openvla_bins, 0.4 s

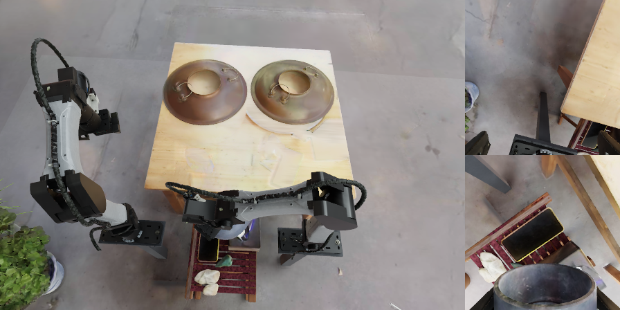R -68 209 888, -22 28 93, 61 -71 36, 75. L -404 -67 861, -6 29 96, 97 -22 12, 92. Camera 1437, 1 -47 -88

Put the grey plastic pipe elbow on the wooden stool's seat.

147 193 105 131 94 81 151 128 128 128 128 128 128 254
